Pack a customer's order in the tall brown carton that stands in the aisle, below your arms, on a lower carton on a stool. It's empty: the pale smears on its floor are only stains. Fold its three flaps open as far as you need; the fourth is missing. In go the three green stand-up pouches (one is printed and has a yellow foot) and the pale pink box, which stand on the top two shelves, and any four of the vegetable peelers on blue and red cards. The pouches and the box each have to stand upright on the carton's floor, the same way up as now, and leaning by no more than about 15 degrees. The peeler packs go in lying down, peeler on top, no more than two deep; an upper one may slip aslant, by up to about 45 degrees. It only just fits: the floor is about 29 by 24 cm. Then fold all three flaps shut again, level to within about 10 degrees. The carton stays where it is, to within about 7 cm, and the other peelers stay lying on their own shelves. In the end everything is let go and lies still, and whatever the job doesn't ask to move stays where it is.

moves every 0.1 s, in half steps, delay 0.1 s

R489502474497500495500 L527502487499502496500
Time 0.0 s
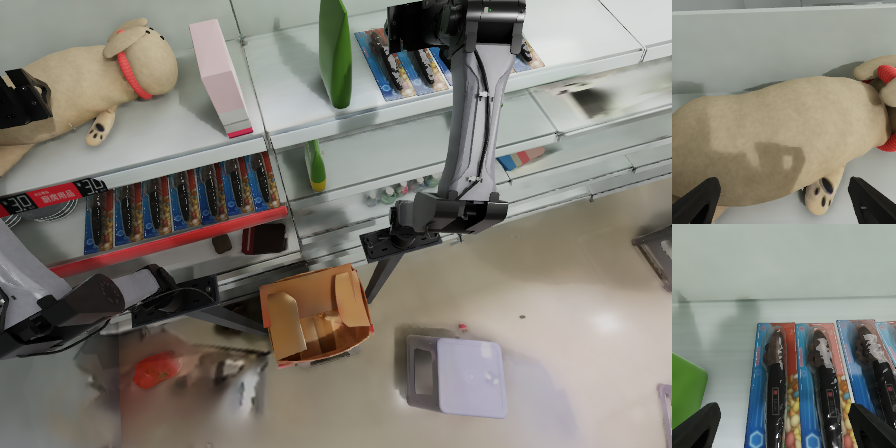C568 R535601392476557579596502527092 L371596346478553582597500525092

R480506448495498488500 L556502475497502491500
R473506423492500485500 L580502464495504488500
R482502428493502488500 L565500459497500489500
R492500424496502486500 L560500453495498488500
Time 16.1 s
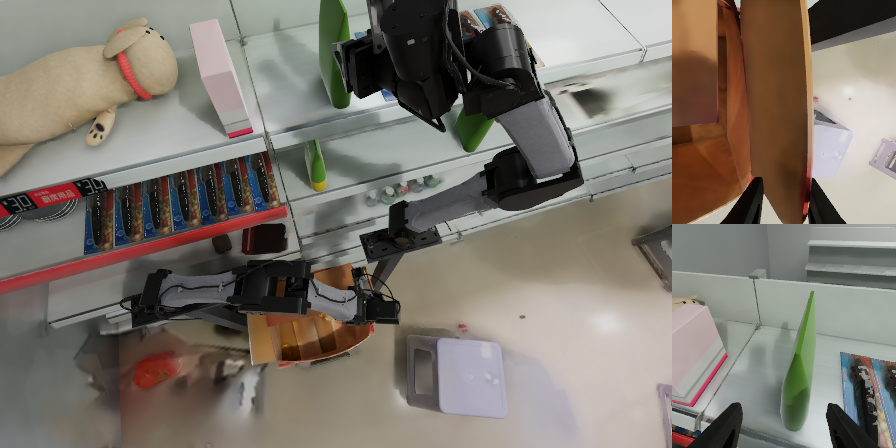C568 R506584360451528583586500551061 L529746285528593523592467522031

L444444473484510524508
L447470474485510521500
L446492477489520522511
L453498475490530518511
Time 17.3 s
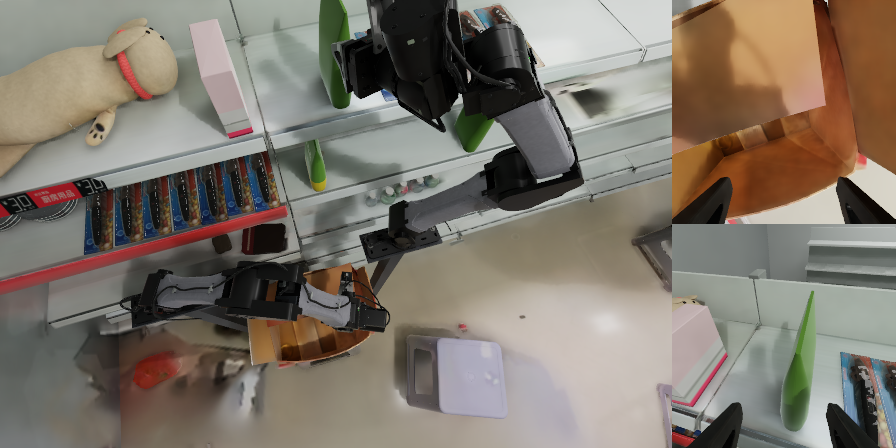C568 R506584360451528583586500551061 L505747279498598520599504489081

L473522492502526509500
L476522495502524507511
L482520497502522507511
L484520499505520506506
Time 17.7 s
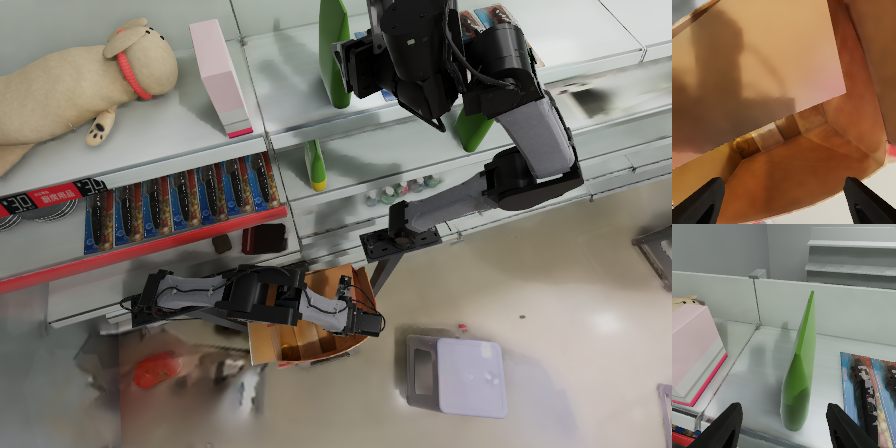C568 R506584360451528583586500551061 L501749278495598521597510479092

L484520499505520506500
L484518499505518506500
L482518499503518505500
L483518501503518505500
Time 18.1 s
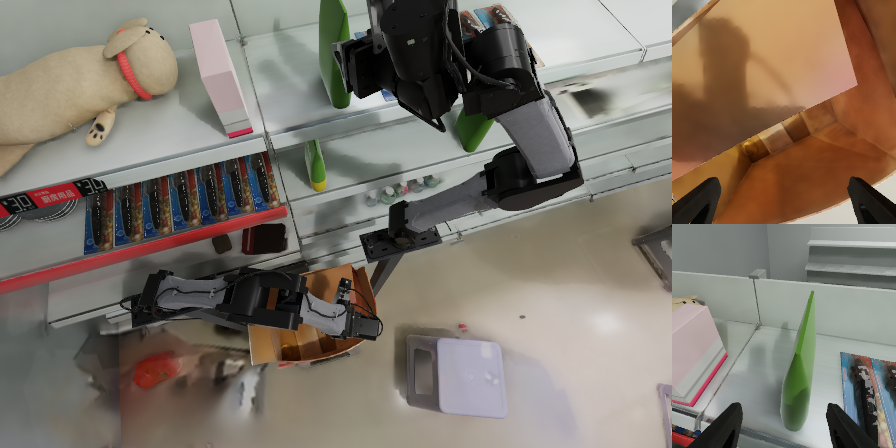C568 R506584360451528583586500551061 L499751277493597523595513473092

L487516502501514502500
L495514503502512501500
L499510502501508498500
L499510502501508498500
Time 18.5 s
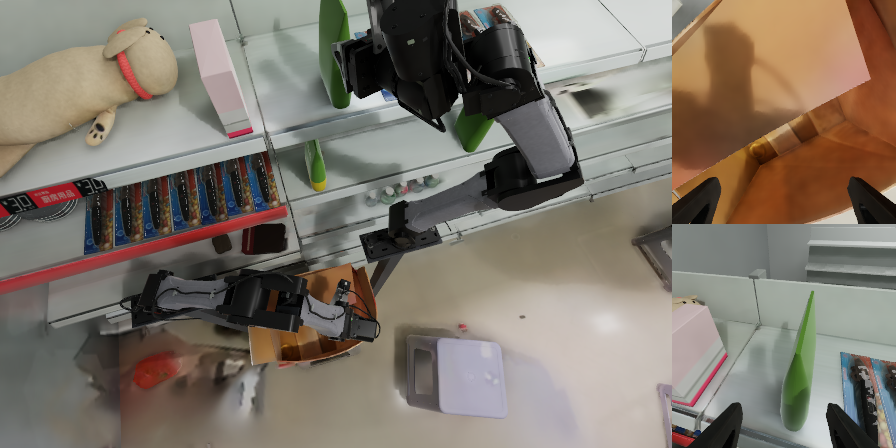C568 R506584360451528583586500551061 L497752278492597524594516470092

L502510501501506498500
L502510501499506498500
L502508499499506498500
L504506499
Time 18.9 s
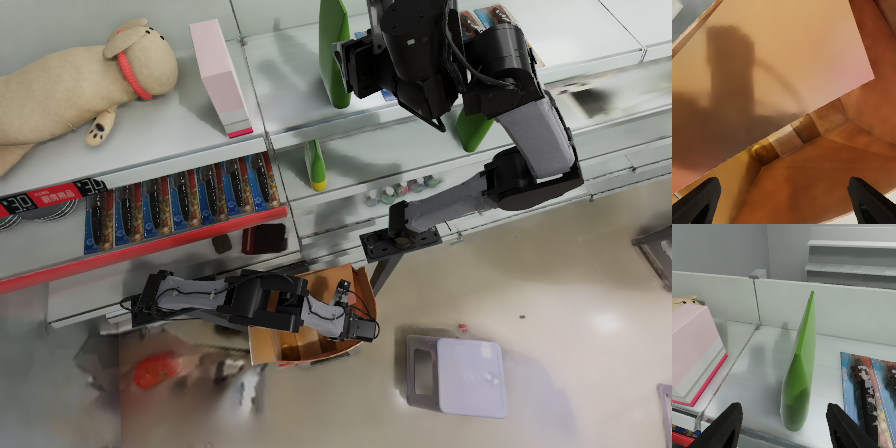C568 R506584360451528583586500551061 L496752278492597525593516468092

L509502498
L507502498
L504500499
hold
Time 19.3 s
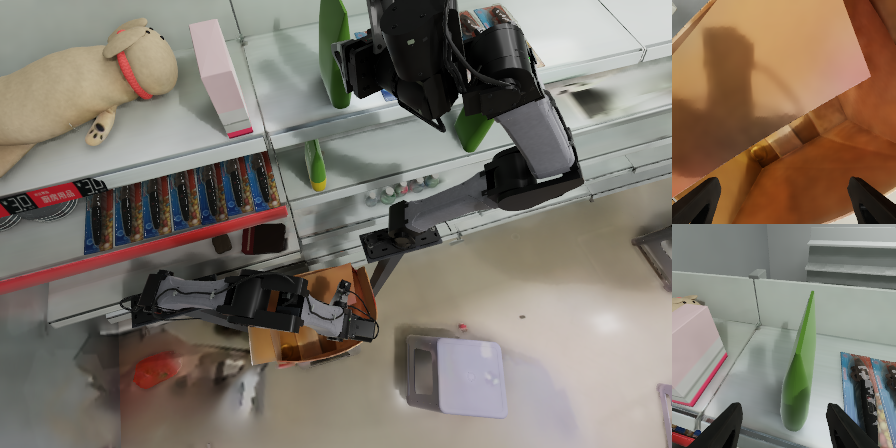C568 R506584360451528583586500551061 L497753278493597524593515466092

hold
hold
L493504502501512511500
L488508505502524520500
L484512506504536528500
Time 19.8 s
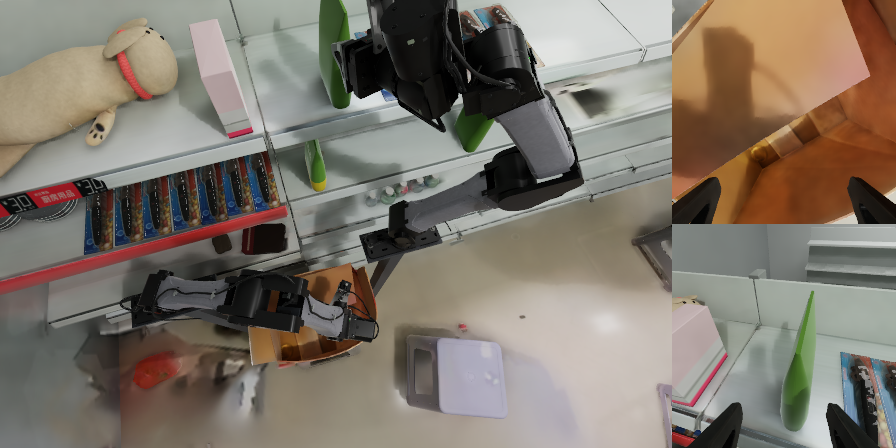C568 R506584360451528583586500551061 L497754278492597525591517463092

L481508507507542533500
L479502508510544536500
L474500511513546539500
L471500512515546540500
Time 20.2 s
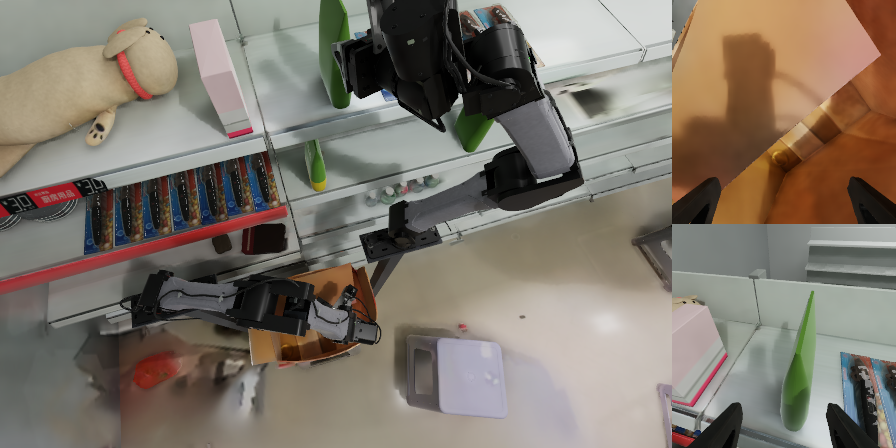C568 R506584360451528583586500551061 L495758278485594530579530446092

L468498515517544541500
L468496517519544539500
L470496518522544538500
L471494519524542537500
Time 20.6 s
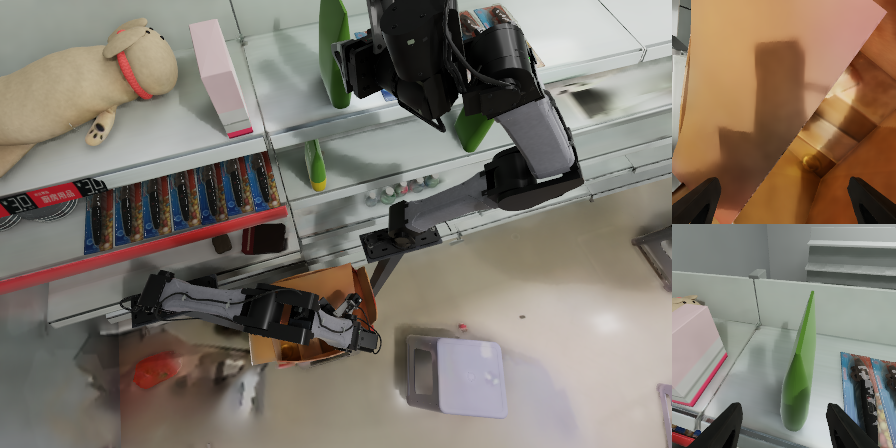C568 R506584360451528583586500551061 L492760279478589541560545434092

L474494517527542535500
L473492519528542533500
L475492522530540532500
L476498530529536528500
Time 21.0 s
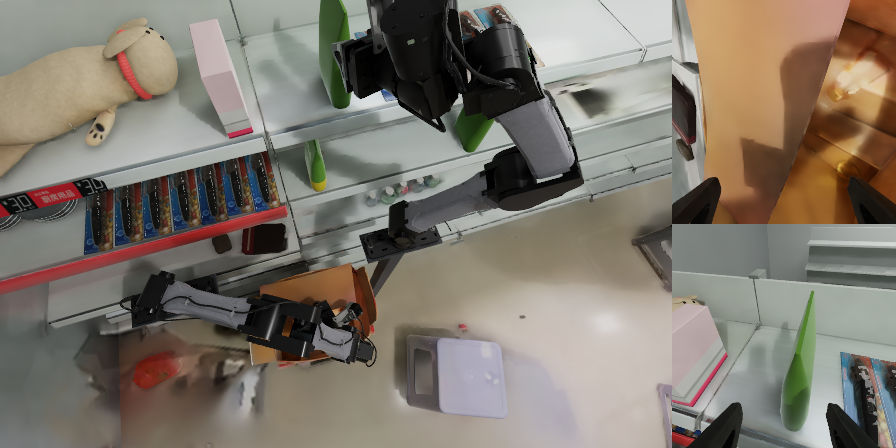C568 R506584360451528583586500551061 L489763280476580555538560429092

L481504536527530523500
L479514548522522517500
L483524557517516513500
L487536565510510507500
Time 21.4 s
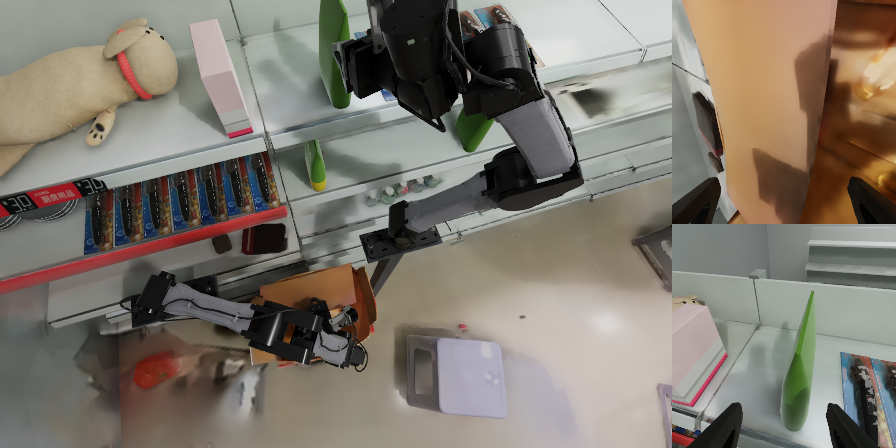C568 R506584360451528583586500551061 L485767284478572566522569432092

L486548573507504504500
L490508562
L495464538
L496424520
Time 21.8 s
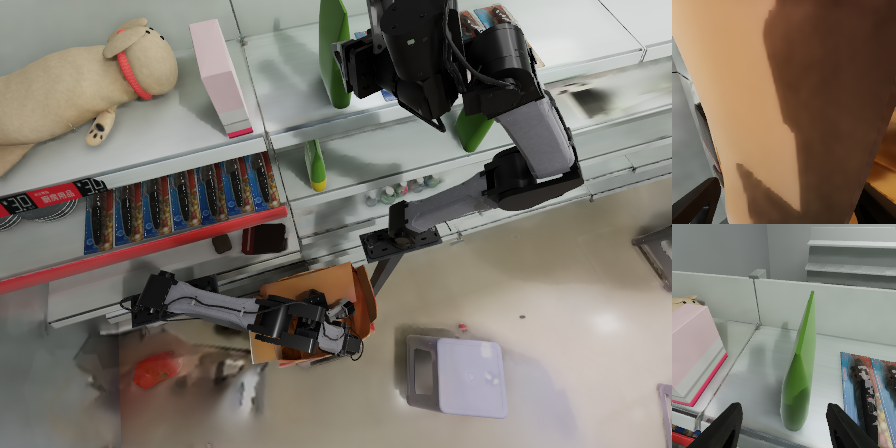C568 R506584360451528583586500551061 L483772292480569569520572434092

L504394514
L515372519
L524356526498496493500
L515350546497496495500
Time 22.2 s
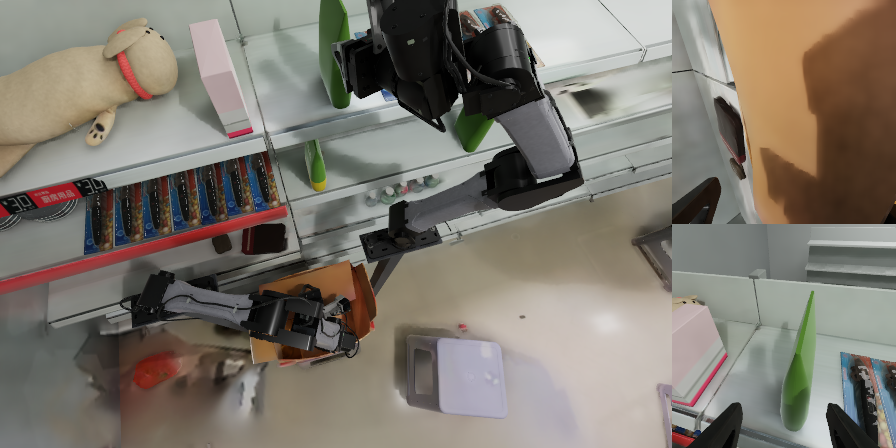C568 R506584360451528583586500551061 L480761294478569569517573433092

L507354567
L498370591
L493386606
L498414598504502495500
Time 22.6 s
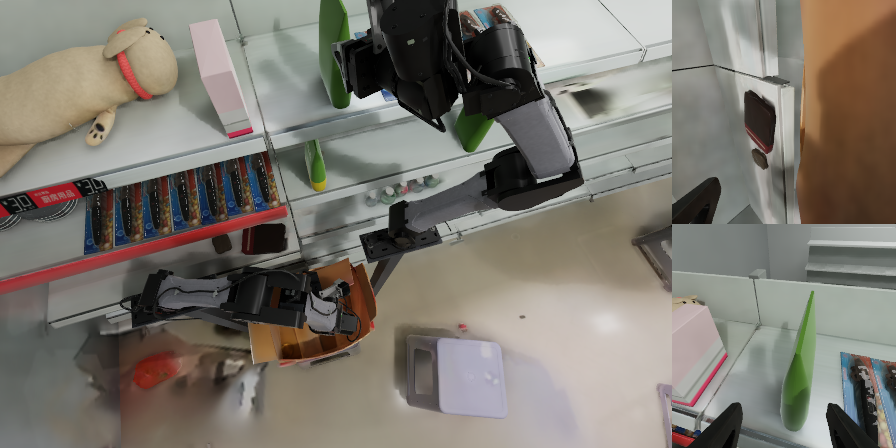C568 R506584360451528583586500551061 L477741305475570566519571432092

L505436579504504493500
L514452558504506493500
L515458546505506491500
L518460537505504491500
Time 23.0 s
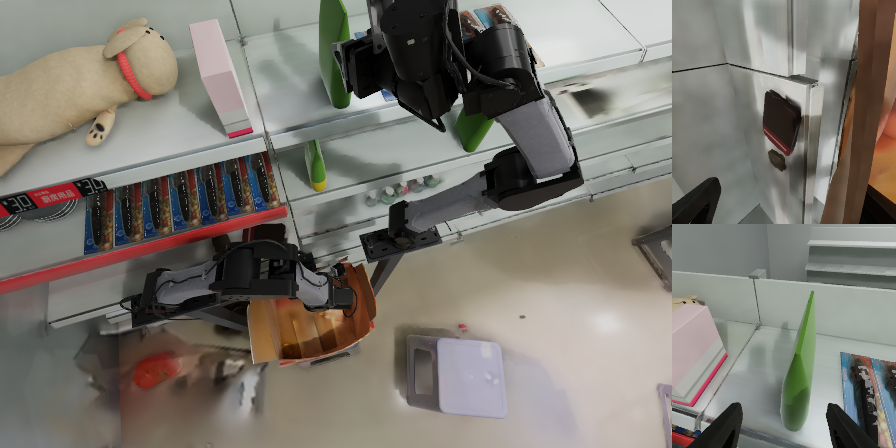C568 R506584360451528583586500551061 L474737314475570567517571431092

L519460535505500489500
L519462533505500489500
L517464534505498489500
L517464534505498489500
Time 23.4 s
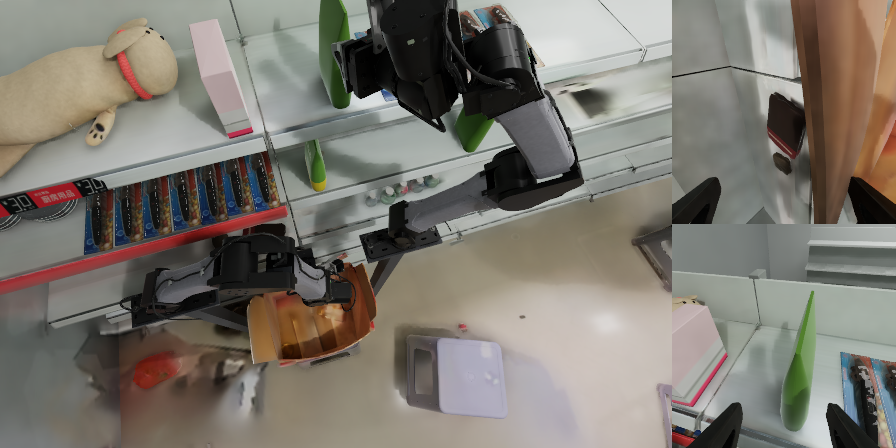C568 R506584360451528583586500551061 L474737317475570567516571431092

L517464534505498489500
L517462534505498489500
L519462529503498489500
L520464523503498489500
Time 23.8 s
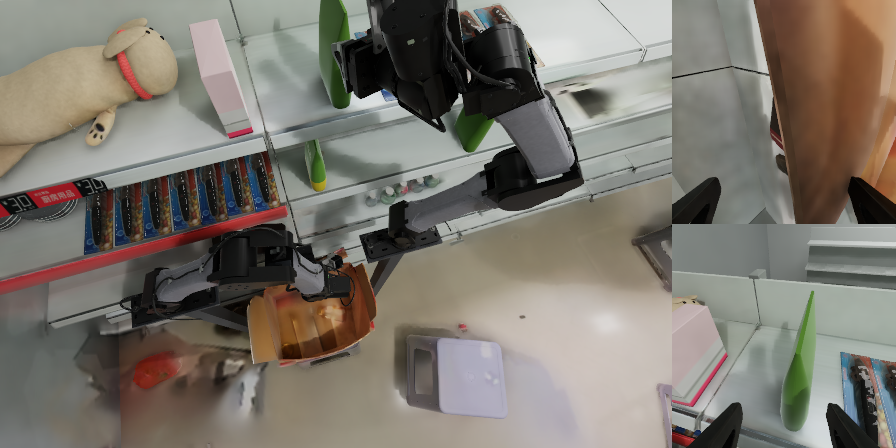C568 R506584360451528583586500551061 L473737320475570567515571431092

L522464517506498487500
L521464515506498487500
L521464515506498487500
L521464515505498489500
